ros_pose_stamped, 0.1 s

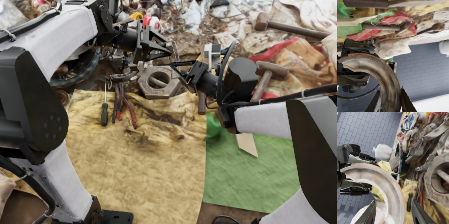R 408 16 189, 50 86 -3, 28 -19 -94, 47. L 440 44 235, 16 -91 -38, 99 12 12, 26. Camera 50 -8 570, 49 8 -87, 8 -100 -4
right_pose: {position: {x: 0.4084, y: 0.0156, z: 0.1888}, orientation: {x: -0.714, y: 0.066, z: -0.294, w: 0.633}}
right_gripper: {position: 0.0469}
left_pose: {position: {x: 0.4405, y: 0.0436, z: 0.2350}, orientation: {x: 0.577, y: 0.599, z: -0.330, w: 0.447}}
left_gripper: {position: 0.0259}

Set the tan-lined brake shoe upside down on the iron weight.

right_pose: {position: {x: 0.4076, y: 0.0155, z: 0.1888}, orientation: {x: -0.714, y: 0.066, z: -0.294, w: 0.633}}
right_gripper: {position: 0.0031}
left_pose: {position: {x: 0.4404, y: 0.0437, z: 0.2354}, orientation: {x: 0.577, y: 0.599, z: -0.330, w: 0.447}}
left_gripper: {position: 0.0000}
